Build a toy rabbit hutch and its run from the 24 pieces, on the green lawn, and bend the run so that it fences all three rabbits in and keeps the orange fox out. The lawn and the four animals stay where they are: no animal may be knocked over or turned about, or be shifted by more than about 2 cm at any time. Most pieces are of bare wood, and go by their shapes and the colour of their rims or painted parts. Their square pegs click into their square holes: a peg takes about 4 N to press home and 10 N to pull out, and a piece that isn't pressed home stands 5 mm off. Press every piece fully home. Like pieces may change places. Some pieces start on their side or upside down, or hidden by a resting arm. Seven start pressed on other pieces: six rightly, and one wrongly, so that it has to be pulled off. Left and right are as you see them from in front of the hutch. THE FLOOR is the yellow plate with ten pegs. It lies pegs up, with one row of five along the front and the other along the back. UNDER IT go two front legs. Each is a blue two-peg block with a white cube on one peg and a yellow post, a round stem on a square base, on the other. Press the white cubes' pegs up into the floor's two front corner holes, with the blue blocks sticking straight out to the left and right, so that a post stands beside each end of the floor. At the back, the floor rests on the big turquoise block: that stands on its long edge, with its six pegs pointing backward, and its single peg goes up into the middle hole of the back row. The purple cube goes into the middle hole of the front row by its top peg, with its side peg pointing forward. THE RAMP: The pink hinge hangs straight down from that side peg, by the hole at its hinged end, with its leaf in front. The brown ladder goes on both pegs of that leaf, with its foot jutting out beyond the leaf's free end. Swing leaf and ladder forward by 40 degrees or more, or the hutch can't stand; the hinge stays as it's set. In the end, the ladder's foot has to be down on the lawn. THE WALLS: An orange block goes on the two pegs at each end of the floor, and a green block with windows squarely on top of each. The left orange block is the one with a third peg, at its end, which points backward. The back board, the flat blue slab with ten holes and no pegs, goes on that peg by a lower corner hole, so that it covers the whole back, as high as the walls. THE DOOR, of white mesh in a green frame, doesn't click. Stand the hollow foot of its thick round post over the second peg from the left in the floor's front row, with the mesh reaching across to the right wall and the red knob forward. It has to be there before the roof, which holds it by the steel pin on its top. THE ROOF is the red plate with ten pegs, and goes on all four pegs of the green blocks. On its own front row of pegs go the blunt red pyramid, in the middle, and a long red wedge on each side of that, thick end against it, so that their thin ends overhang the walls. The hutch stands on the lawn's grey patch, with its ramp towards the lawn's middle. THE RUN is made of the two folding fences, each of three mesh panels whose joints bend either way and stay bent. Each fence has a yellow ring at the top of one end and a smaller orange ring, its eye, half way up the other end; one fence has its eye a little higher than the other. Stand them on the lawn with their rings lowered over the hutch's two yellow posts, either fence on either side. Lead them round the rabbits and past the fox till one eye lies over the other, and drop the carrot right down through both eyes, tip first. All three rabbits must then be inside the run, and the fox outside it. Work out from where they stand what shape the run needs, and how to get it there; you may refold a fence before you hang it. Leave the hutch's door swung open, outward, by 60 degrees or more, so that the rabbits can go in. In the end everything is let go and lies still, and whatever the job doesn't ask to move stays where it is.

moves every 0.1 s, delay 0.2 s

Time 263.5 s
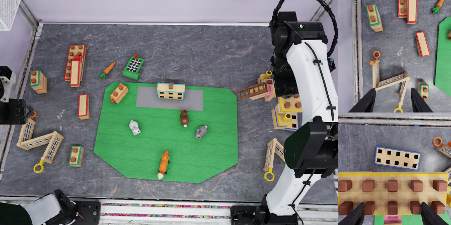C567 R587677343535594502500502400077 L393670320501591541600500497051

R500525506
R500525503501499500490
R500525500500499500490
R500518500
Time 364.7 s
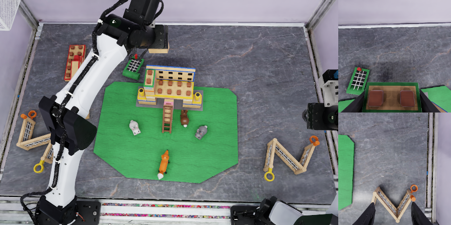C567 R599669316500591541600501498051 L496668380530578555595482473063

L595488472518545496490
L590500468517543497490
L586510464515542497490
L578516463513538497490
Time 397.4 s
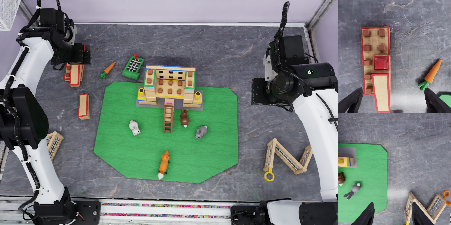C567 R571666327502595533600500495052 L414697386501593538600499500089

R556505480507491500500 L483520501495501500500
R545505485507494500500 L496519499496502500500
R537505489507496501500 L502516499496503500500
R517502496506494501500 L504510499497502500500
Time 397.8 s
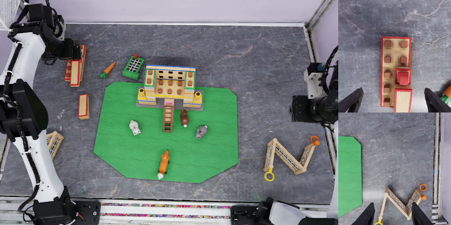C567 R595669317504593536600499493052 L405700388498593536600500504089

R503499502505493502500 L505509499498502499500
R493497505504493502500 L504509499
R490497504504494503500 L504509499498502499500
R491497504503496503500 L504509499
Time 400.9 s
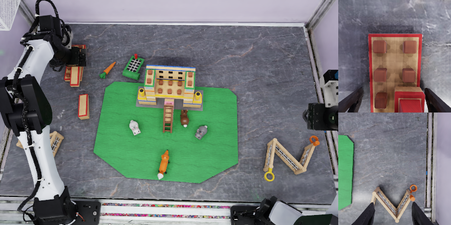C567 R599669316500591541600501498052 L406715391500594534600500502089

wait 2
L500500500499500501460
L500500500499500501460
L499499500500500501460
L499499500500500501460
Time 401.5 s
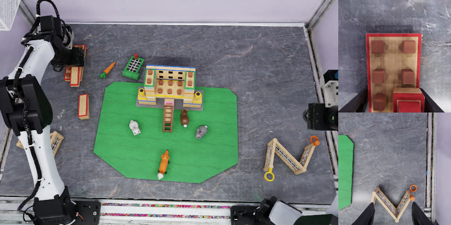C567 R599669316501591541600500498052 L406715391500594534600500502063

L499499500500500501460
L499499500500500501460
hold
hold
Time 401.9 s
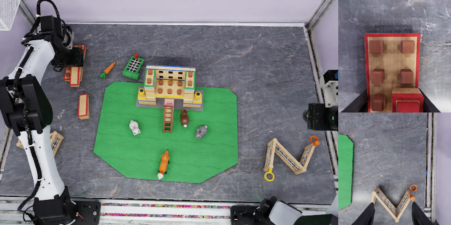C567 R599669316501591541600500498052 L406715391499594534600500502063

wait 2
L504488498
L508478497
L527470487500499499490
L546462478
L560454465501500499490
L565446461503502499490
L555441456505502499490
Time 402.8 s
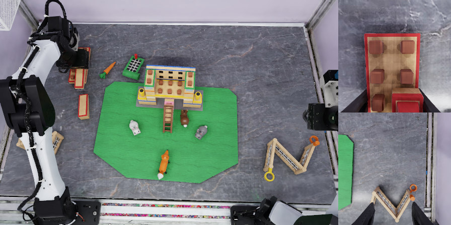C567 R599669316501591541600500498052 L417713383499596529600501499063

L542441452506502499490
L521447441505506499490
L503453434505510500490
L476468440506516500490
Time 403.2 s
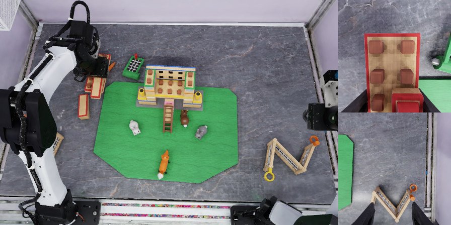C567 R599669316501591541600500498052 L436700366503596529599500490063

L458480452507522499490
L438500477507516499490
L430514497508510499490
L444521512507507498490
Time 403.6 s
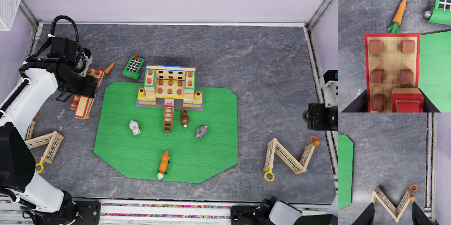C567 R599669316501591541600500498052 L423695348506596528597501477063

L459523519506506497490
L475522522505506497490
L483514523506506497490
L489504523509505498490
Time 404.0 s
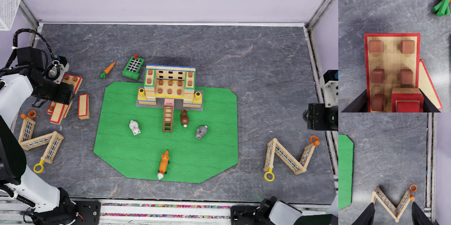C567 R599669316501591541600500498052 L406705349506596527597500476063

L489499521510502499490
L493499516508501499490
L496502512507501498490
L497505508505500498490
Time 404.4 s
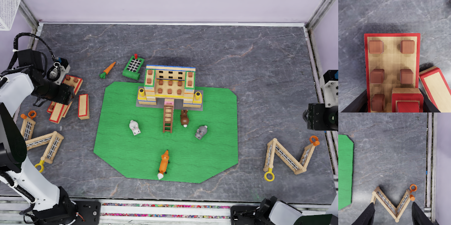C567 R599669316501591541600500498052 L403711353508596528596500472063

L498506505505500498490
L498508503504500497490
L499509501503500497490
L499505502503500497490
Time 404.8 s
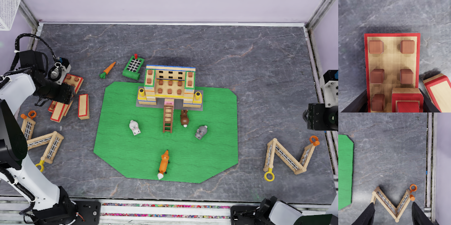C567 R599669316501591541600500498052 L403714354508595530596501471063

L498502501503499498490
L499501499502499498490
L498501498
L499501498
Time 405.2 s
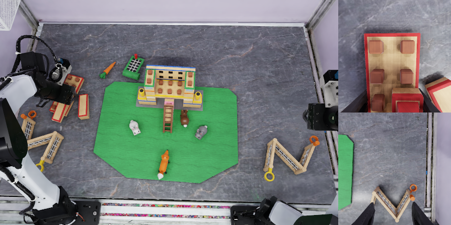C567 R599669316501591541600500498052 L403715356508594532596501471063

L499501498
L499501498
L499501497
L499501498
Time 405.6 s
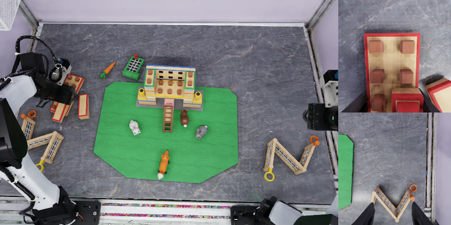C567 R599669316501591541600500498052 L403715356509594532596500471063

L499500498
L499501498
L499501498
L499501498
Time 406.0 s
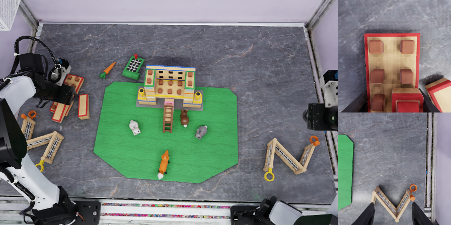C567 R599669316501591541600500498052 L403715356510594533596500471063

L499501498
L499501498
L500500499499500500518
L500500500500500500518
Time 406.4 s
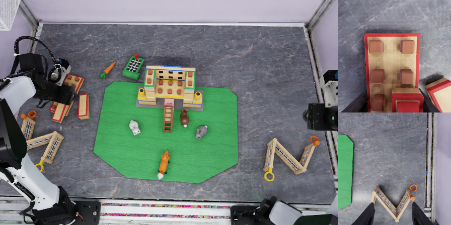C567 R599669316501591541600500498052 L403715356510594533596500471063

L500500500500500500520
L500500500500500500505
hold
hold
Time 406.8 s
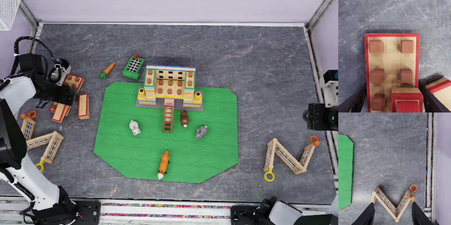C567 R599669316501591541600500498052 L403715356510594534596500471083

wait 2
L501490493497500499500
L502481487495500499500
L501469487496500499500
L500459490
L501450498503500501500
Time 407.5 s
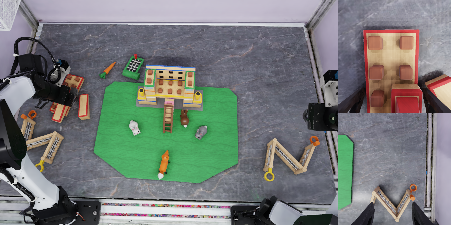C567 R599669316501591541600500498052 L403715352511595529596497472084

L502446503507501502500
L514452489506498501500
L525459475503496500500
L538471451494487498490
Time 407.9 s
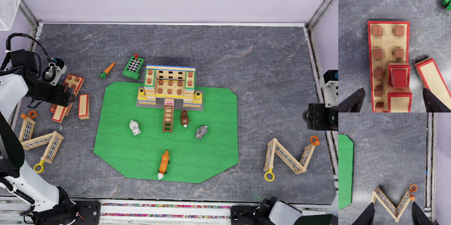C567 R599669316501591541600500498052 L403705349511595528596497472084

L546482435486481497490
L547493439480473498484
L544500448476467501489
L527506488479470504490
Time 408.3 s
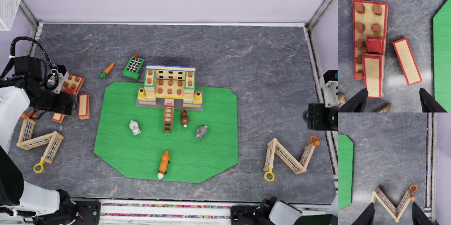C567 R599669316501591541600500498052 L414698334509597523598494483072

L511509520484475505500
L496508538490482505500
L491503540497488505500
L493501525500494503500
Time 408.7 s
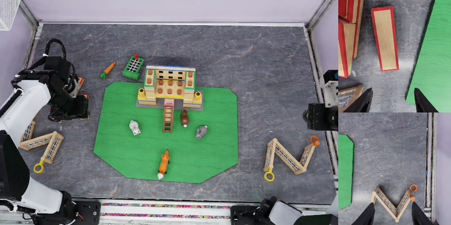C567 R599669316501591541600500498052 L423703332503600501599497510060

L495504516501496502500
L497503509
L498501509
L499497509
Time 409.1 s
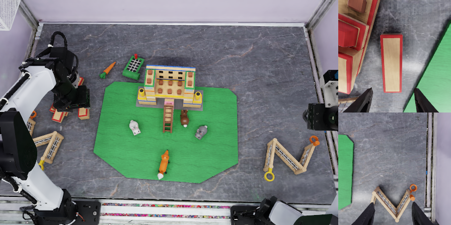C567 R599669316501591541600500498052 L422705336502600499599498515060

L499496509502500502500
L499496508
L499496508
L500496507
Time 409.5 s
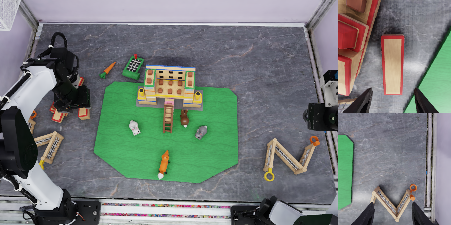C567 R599669316501591541600500498052 L421706337501600499599499515060

L501496505
L501498503
hold
hold
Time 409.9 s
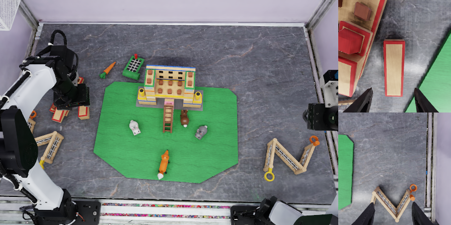C567 R599669316501591541600500498052 L421705339500600500599500516060

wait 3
L501505501501500500500
L500511503503501500500
L500519500502501500500
L500527496499501500500
L500525496
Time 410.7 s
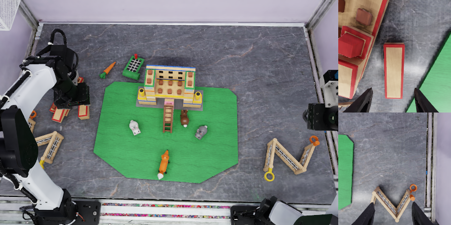C567 R599669316501591541600500498052 L421706340500600502599500516060

L500520498
L500512499
L500507499
L500505498
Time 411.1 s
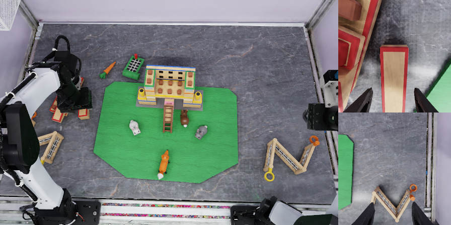C567 R599669316501591541600500498052 L421712339500600500599500516060

L500505497
L500504497
L500502498
hold
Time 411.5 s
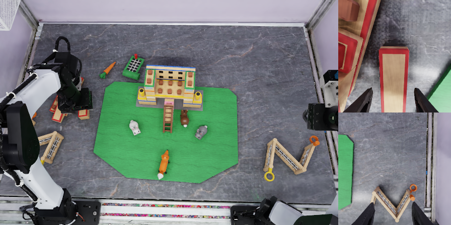C567 R599669316501591541600500498052 L421713339500600501599500516060

hold
hold
hold
L500499500500500500460
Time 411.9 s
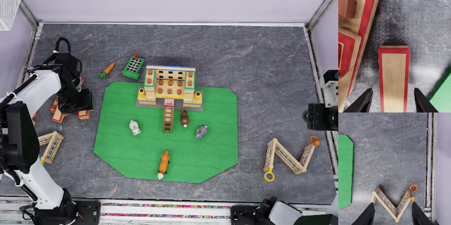C567 R599669316501591541600500498052 L421714338500600501599500516060

L500499500500500500460
L500499500500500500460
L500499500500500500470
L500499500500500500470
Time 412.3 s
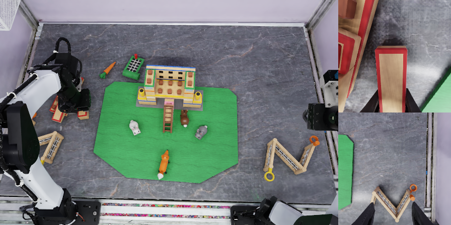C567 R599669316501591541600500498052 L421714338500600501599500516031

L500499500500500500470
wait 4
L500487494497500500490
L501474487494500500490
L500453483492501500490
L499435482492501500490
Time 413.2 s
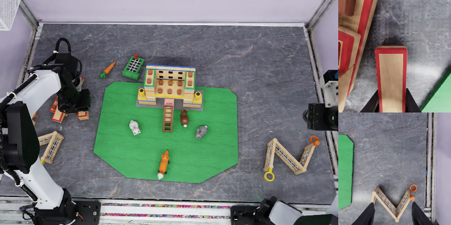C567 R599669316501591541600500498052 L421712337500600497599501516031

L496422504500507500490
L492418523507512500490
L484448538506524499490
L475482543501533500490
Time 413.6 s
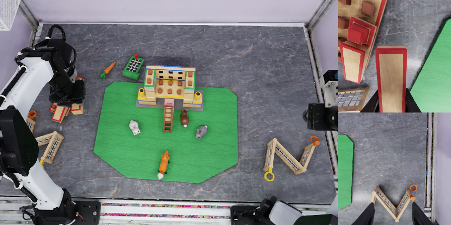C567 R599669316501591541600500498052 L421691341500600500599500510031

L472526537495531501490
L476548532493527501490
L484545521495520500490
L488532523501515499490
